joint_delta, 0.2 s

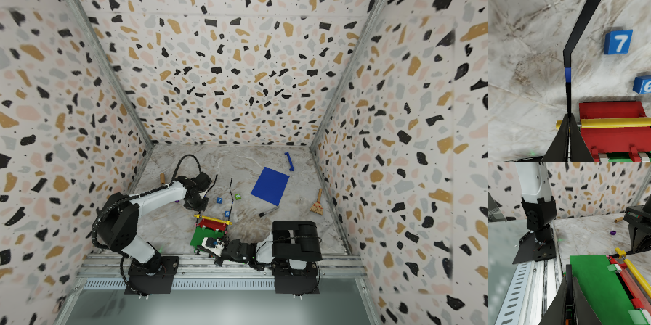R joints 85 98 19 64 7 3, 53 88 83, 20 94 -26, 98 -21 -1, 9. L joints -36 93 60 -53 -1 -22, 239 138 60, 8 -4 -100, -22 -97 2, 4. Camera -133 -52 872, 64 -3 -76, 0 -100 4

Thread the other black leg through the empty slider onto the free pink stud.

R500500500500500500491 L492494490507497492496
